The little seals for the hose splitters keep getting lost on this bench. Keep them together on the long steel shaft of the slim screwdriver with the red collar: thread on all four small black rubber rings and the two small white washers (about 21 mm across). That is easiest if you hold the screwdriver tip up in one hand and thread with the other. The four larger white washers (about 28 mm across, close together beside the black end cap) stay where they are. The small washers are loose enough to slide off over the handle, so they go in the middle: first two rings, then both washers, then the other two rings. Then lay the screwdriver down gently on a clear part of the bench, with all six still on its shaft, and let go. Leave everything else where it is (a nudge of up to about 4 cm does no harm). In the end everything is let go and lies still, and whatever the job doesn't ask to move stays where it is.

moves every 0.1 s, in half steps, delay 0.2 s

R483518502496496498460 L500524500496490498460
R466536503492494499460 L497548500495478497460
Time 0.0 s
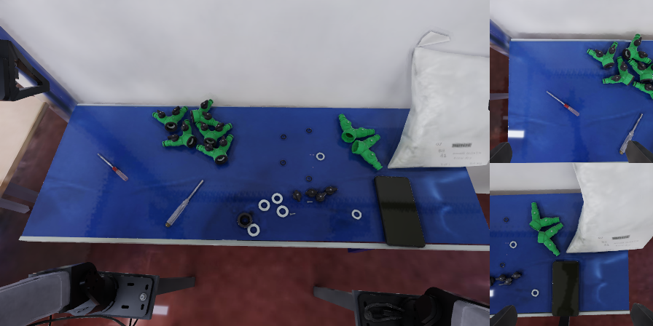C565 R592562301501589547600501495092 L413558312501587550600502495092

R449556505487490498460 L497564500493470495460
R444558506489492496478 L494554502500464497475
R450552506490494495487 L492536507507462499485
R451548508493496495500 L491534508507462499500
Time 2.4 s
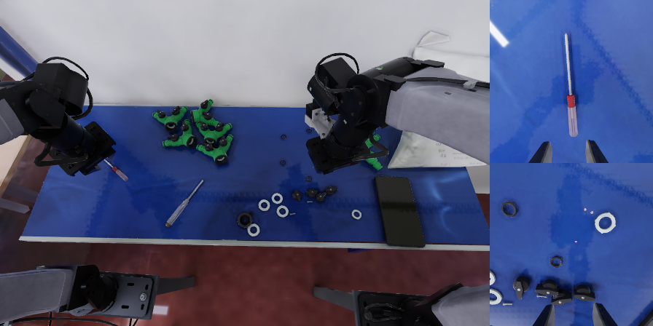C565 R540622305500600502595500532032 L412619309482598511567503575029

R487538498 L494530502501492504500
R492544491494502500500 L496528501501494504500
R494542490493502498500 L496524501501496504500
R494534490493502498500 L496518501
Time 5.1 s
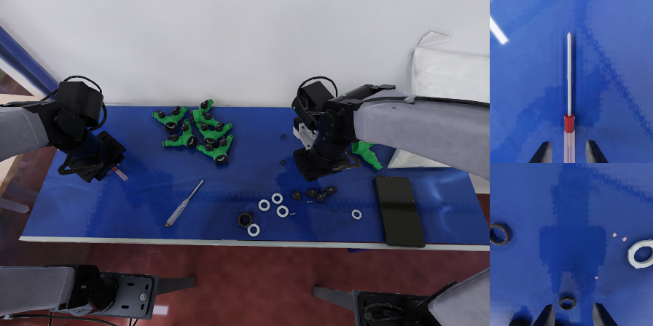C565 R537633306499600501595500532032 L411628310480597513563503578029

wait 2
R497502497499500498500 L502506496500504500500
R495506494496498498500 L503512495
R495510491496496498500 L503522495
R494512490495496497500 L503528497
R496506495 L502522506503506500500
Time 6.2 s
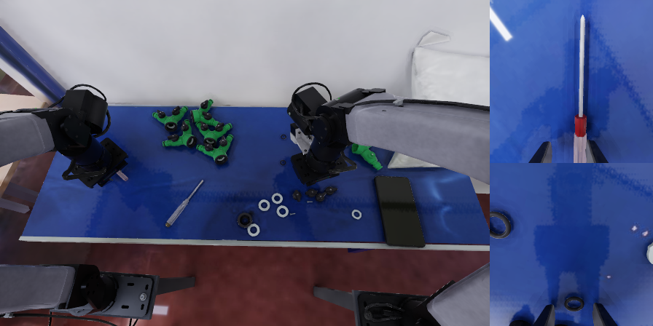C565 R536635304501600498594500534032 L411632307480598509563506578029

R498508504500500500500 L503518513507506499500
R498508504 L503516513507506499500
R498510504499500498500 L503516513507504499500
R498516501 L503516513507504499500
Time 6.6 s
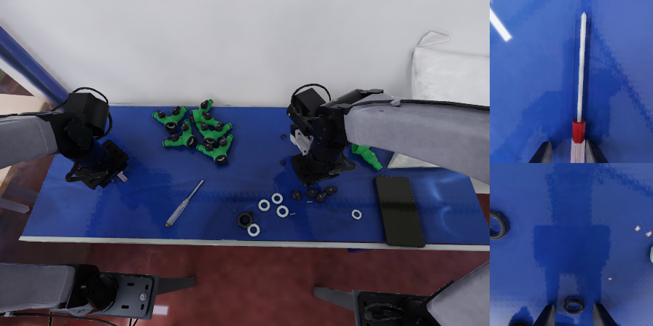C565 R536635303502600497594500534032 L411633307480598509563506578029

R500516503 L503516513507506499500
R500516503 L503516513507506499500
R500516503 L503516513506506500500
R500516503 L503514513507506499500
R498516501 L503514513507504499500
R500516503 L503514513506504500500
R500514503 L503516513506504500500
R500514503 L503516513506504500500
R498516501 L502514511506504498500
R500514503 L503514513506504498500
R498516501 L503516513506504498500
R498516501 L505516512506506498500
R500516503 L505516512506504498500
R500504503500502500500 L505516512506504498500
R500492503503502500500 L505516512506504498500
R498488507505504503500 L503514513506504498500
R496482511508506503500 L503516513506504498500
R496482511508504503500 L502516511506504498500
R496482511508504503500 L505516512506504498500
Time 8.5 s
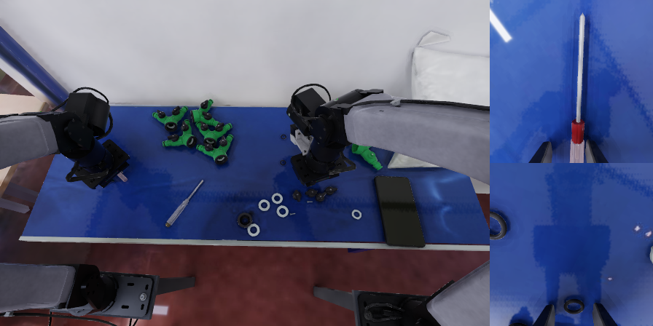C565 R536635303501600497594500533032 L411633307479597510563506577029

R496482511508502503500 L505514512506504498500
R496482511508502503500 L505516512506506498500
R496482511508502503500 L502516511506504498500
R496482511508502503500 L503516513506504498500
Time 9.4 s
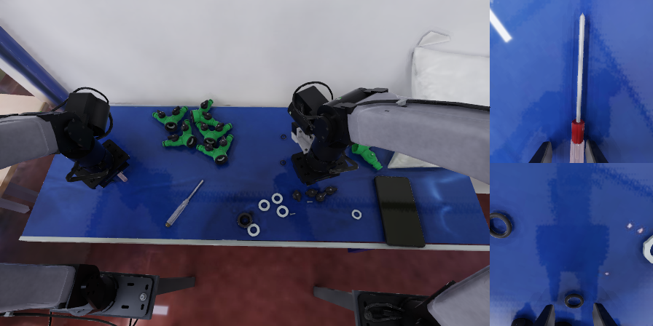C565 R536633304500600499595500531032 L411633307479597510563506577029

R500502506 L502516511506504498500
R498502504 L505516512506504498500
L505516512506506498500
L505516512506506498500
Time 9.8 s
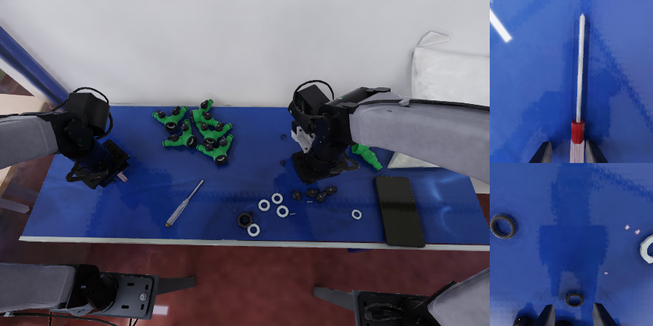C565 R536633304500600500595500531032 L411633307479597510563506577029

L505516512506504498500
L505516512506504498500
R503506500 L503516513506504498500
R503510500499500498500 L503514513506504498500
R502516499 L502516511506504498500
R502520499495500497500 L505516512506504498500
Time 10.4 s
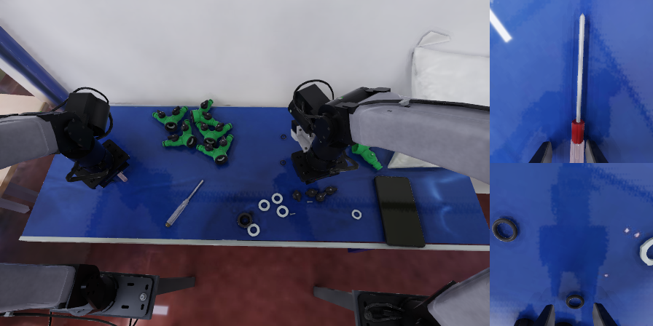C565 R536633305499600501595500531032 L411633307479597510563506577029

R503522497493500495500 L505516512506506498500
R503524495493500495500 L505514512506506498500
R503524495493500495500 L502516511506504498500
R505522496493500495500 L505516512506504498500
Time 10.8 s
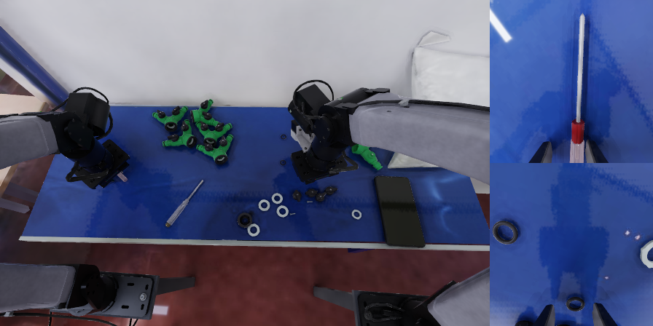C565 R536634305499600501595500531032 L411633307479597510563506577029

R505520496493500495500 L505514512506504498500
R505520496495500497500 L505516512506506498500
R503518497495500497500 L503514513506504498500
R503518497495500497500 L502514511506504498500
R502516496495500497500 L505516512506504498500
R502510499 L505516512506504498500
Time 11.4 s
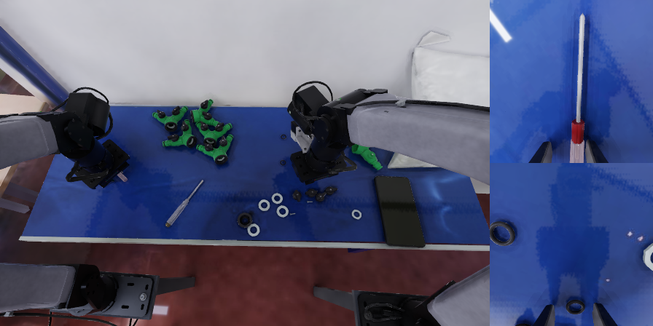C565 R536635304500600499595500531032 L411633307479597510563506577029

R502508499 L505514512506506498500
R502508499 L502516511506504498500
R502508499 L502516511506504498500
R502508499 L505516512506504498500
R502508499 L505516512506506498500
R502508499 L505514512506506498500
R500508497 L505516512506504498500
R500508497 L505516512506504498500
R502508499 L505516512506504498500
R502506499 L503516513506504498500
R502506499499500498478 L503514513506504498472
R502506499499500498478 L503516513506504498472
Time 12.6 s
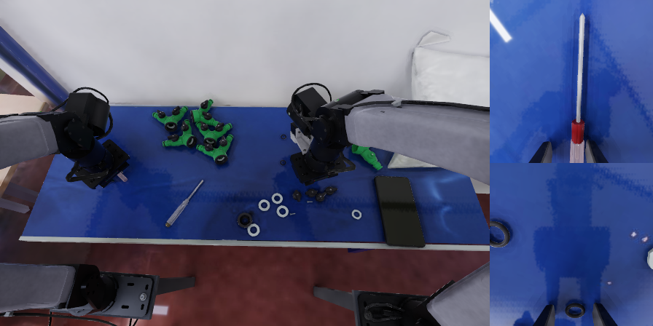C565 R536635304500600499595500531032 L411633307479597510563506577029

R499508498497500500488 L502514506504504499489
R499508498 L504514502502504499491
R497506497 L503514503502504499491
R497506497 L503514503502504499491
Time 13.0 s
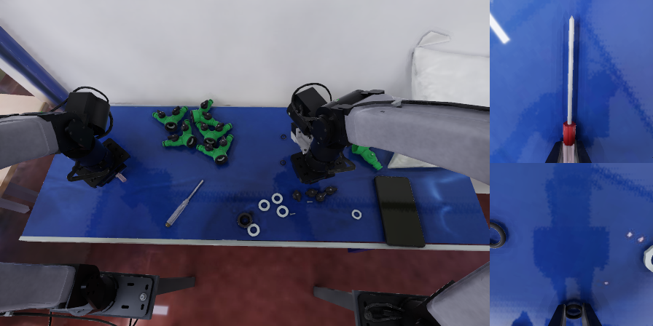C565 R536635305501600499595499531014 L411633309480597511563504577010

R497490497497500500505 L503488503
R499476498 L503464503
R499464498 L508434503
R499450498 L514406507
R499446496 L518396508507504499491
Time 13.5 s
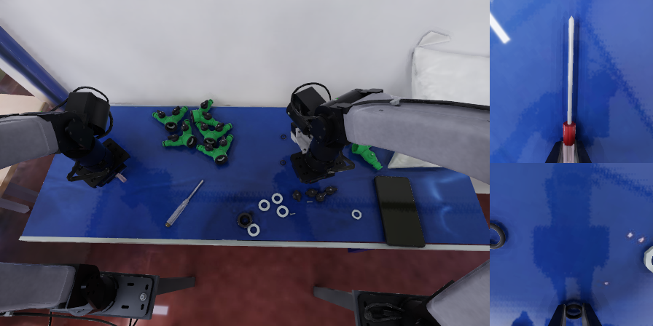C565 R536635305502600498595499531014 L411633308479597510563505577010

R500438494 L528406502514514498491
R503428492 L536424493519522497491
R503418495501500504500 L549436492524532497491
R503410495502500506500 L560446496529540496491
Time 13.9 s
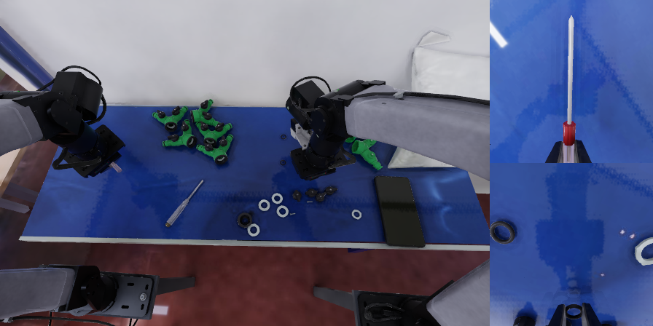C565 R536631305503600497595499531014 L415620311480597517567501574010

R503404492505500512500 L570458495530544495491
R503400492506500516500 L574462502534546494491
R505398490506500519500 L578458517540546491491
R505400493504500520500 L582454524545546490491
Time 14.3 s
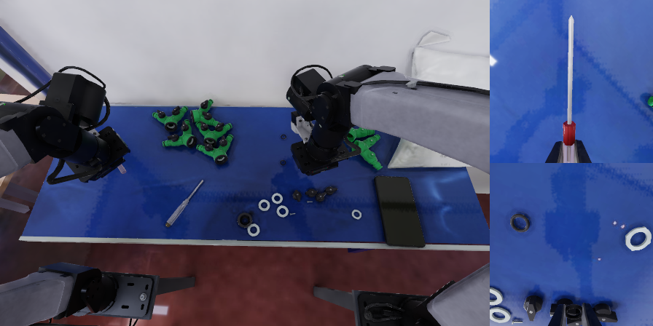C565 R535624305500600496595501531014 L423615307485594529580495560010

R503402492504498520500 L585452527546546489491
R505404490504496520500 L586450529546546489491
R505402488504496520500 L586448529548546488491
R505402488504496520500 L589446529549548486491
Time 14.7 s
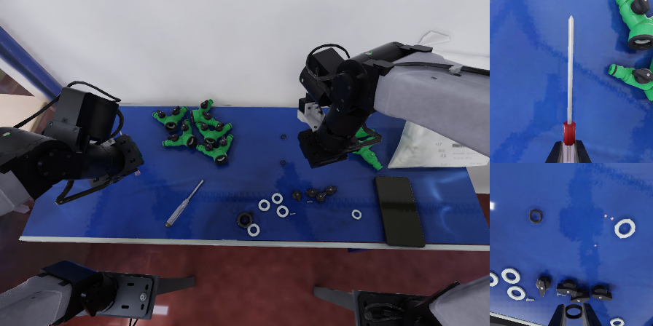C565 R536617306493600497596508529014 L433613307493590543590487542010

R504400486507496520500 L589444526549548486491
R502402485507494520500 L592442523551548485491
R504402483507494520500 L593442522551548485491
R504400483506496522500 L595442521552550484491
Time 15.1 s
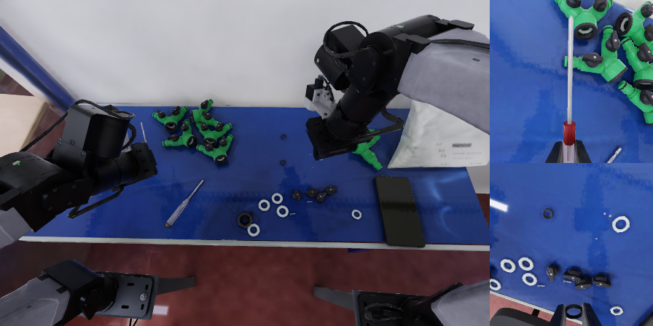C565 R536607307485599497595515528014 L445611307508582557597480516010

R506402482506496522500 L595440518552550484491
R506402479507496523500 L598438515554550482491
R504404468507494523500 L600434511555550481491
R503408458508494525500 L601432510555550478491
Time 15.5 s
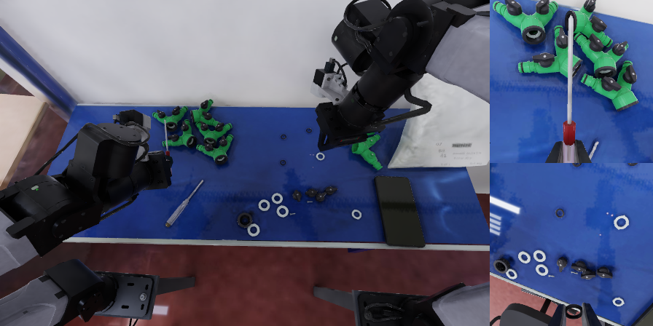C565 R536599308477597497594523527014 L455612306522573565597479491010

R502426445509494519500 L602432507555550478491
R502442435507494515500 L603430503557552477491
R504466428506496510500 L605434499555552478491
R504484425504496507500 L604438494554552477491
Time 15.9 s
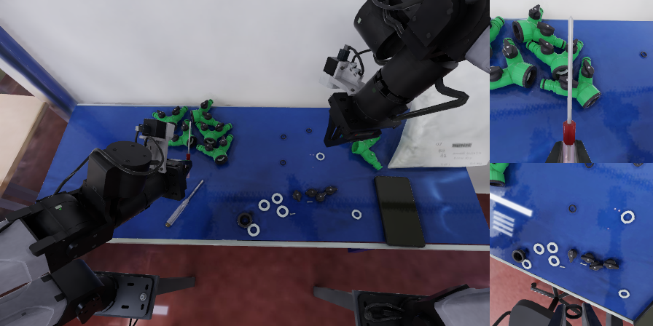C565 R537592304470595499591529528014 L466612304539561569592479466010

R501490431505498506500 L604438492554554477491
R494490439508498506500 L603434487556554476491
R491482460509498508500 L605430483557554474491
R493478480511500509500 L606426479557556471491
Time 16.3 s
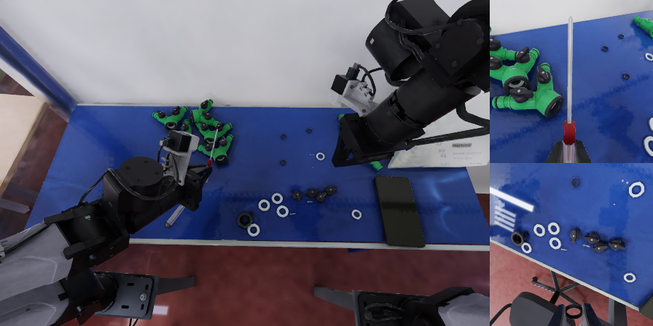C565 R539594294470595495591530528014 L476615302553553566583484447010

R495474494512502508500 L605424478559556470491
R495476494509500508500 L602420477559556467491
R495474491509500508500 L603418472559556467491
R495474491509500508500 L601414467559556467491
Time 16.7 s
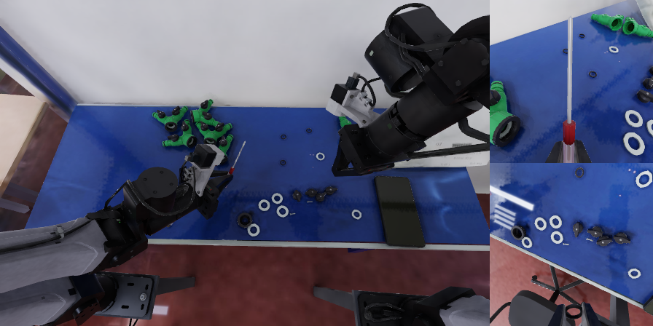C565 R538594291470595495591530528014 L489618299570543557566492425010

R496478493508500506500 L601412467560558466491
R498484494505500503500 L604410470560558466491
R497496497 L610412474554548464491
L610416471545538466491
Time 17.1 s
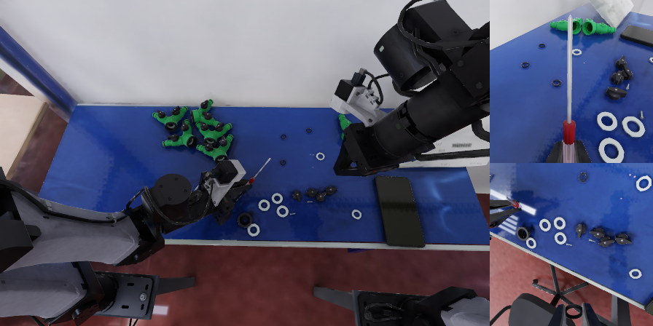C565 R538591291467595500590531529014 L500621295583534544546502411010

L593422472538526470491
L578430480529518472491
L565438489523510475491
L557446495520506477491
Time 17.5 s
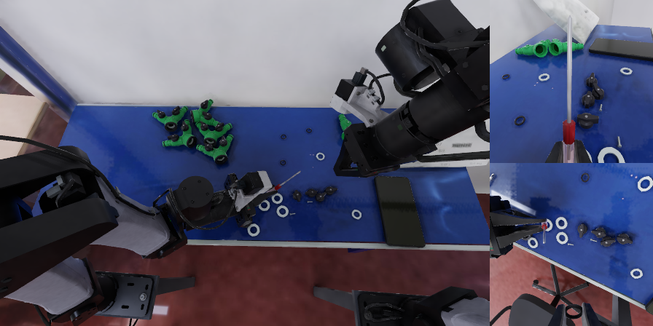C565 R538591290467595499590531530014 L513620290591525534533509406010

L550446499518502479491
L544446502518502479491
L538444504517500480491
L535446504517502480491
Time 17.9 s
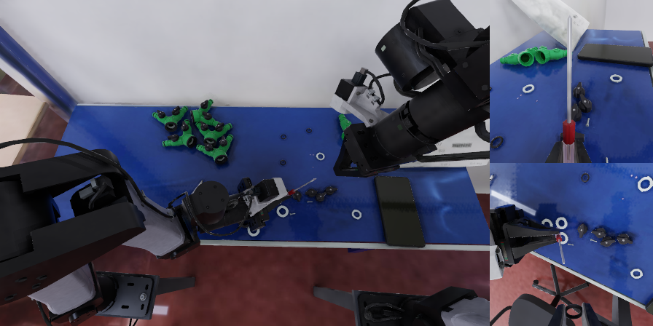C565 R538591290467595500590531530014 L519621289592523532531510405010

L535446504516502478491
L534450502514502480491
L535450501514502480491
L530444501514502480491
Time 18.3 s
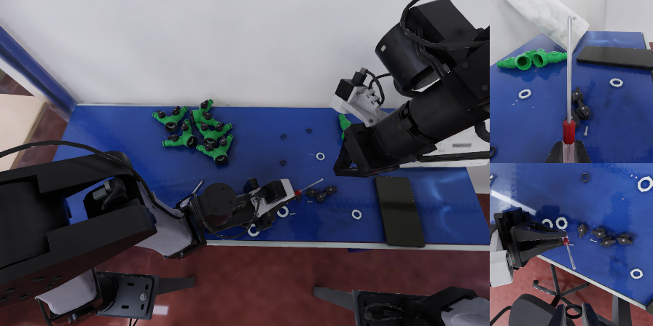C565 R538591290467595500590531530014 L522622289592523533531511406010

L524442503514502480491
L520444504514502480491
L518444503513502481491
L518444503513502481491
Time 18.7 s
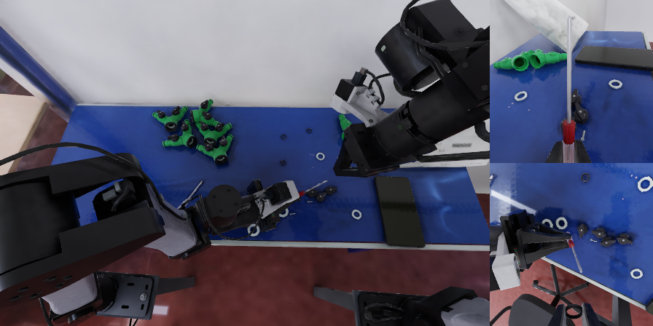C565 R538591290467595500590531530014 L524622288592523533531512406010

L518444503514502480491
L515446502513502481491
L510454502510502484491
L506470500506502489491
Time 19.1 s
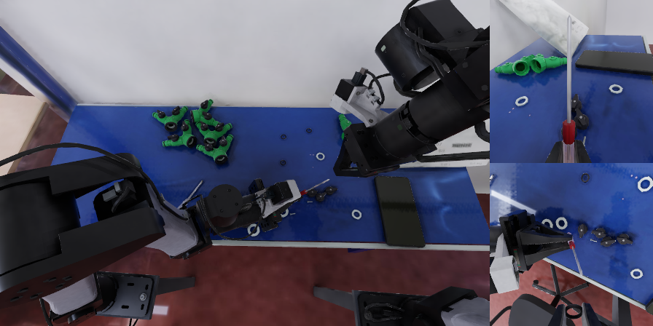C565 R538591290467595500590531530014 L525619289593518533531513406010

L503480500505502493491
L503488500
L502494499
hold
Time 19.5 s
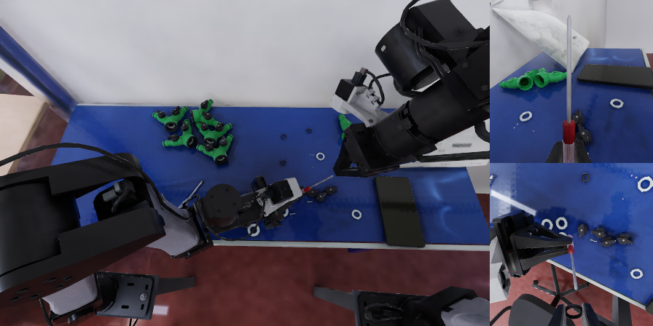C565 R538591290467595500590531530014 L526615289593513533532515406010

hold
hold
R499506498
R499512498
R499510498
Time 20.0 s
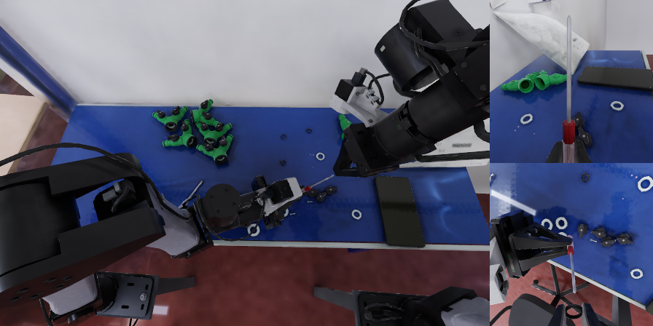C565 R538591290467595499590531530014 L526615289593512534532515406010

R498508501
R497508503501498502500
R497506503
hold
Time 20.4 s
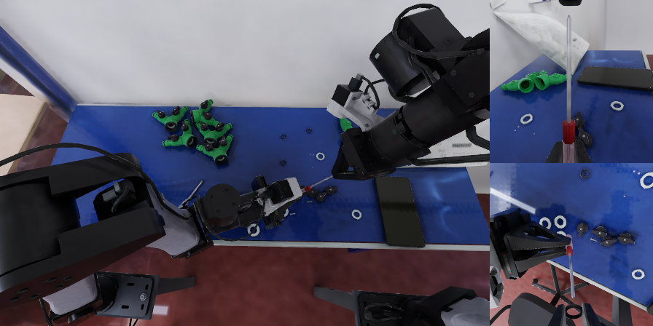C565 R537594290468595498590531530014 L526615289593512534532515406010

hold
hold
hold
hold
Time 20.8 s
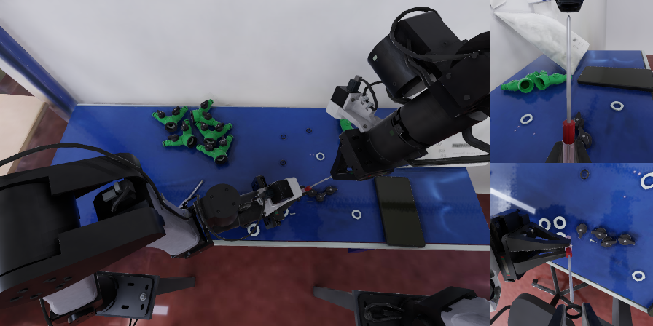C565 R537594290468595498590531530014 L526615289593512534532515406010

R494504500
R492508499501496502500
R490514501
R490516501503496503500
R491516502
R489516502
R487512503505496503500
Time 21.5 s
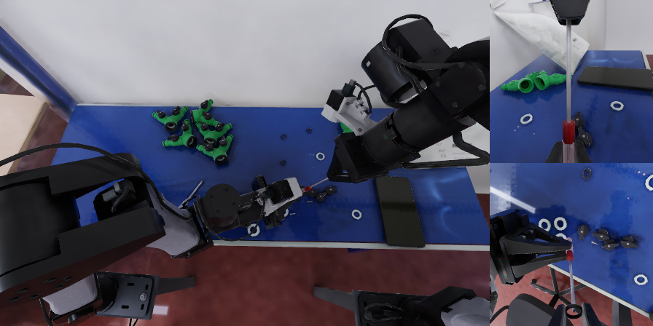C565 R536597290468595498590531531014 L526615289593512533532515406010

R489512502504496502500
R491508502
R495504504
R498500504
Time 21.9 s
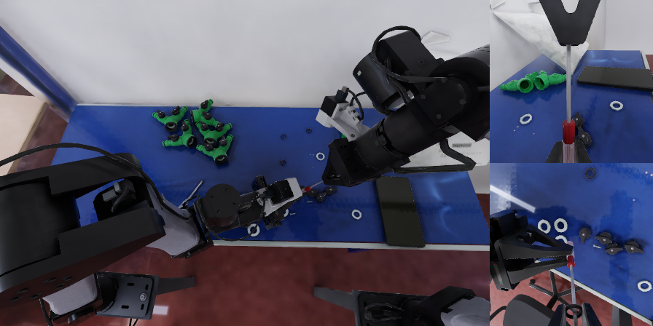C565 R535599290467595498589531533014 L526615289594512533531515406010

hold
hold
hold
R500498500501500502517
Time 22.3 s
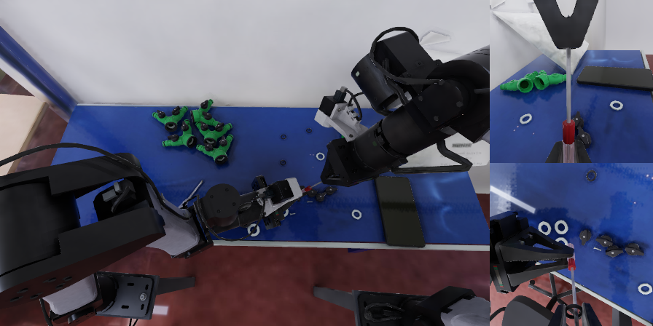C565 R534600290467594499589531533014 L526615289593513533531515406010

R500498500501500502517
R510476499501500502511
R520454499
R525442513500510500500
